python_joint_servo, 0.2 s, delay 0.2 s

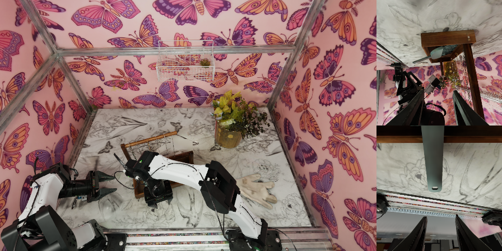R joints 68 126 111 -87 -11 49, 120 57 106, -26 -11 -96, 29 -96 3, 48. L joints 32 69 41 -74 54 -68, 187 258 149, 32 -76 -56, 94 32 11, 48. Camera -121 -51 885, 63 0 -77, -2 -100 -1
right.servo_j([1.180, 2.204, 1.940, -1.513, -0.187, 0.859])
right.gripper.move(0.048)
left.servo_j([0.554, 1.206, 0.715, -1.293, 0.950, -1.180])
left.gripper.move(0.048)

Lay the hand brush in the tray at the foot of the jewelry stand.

right.servo_j([1.179, 2.179, 1.932, -1.509, -0.196, 0.863])
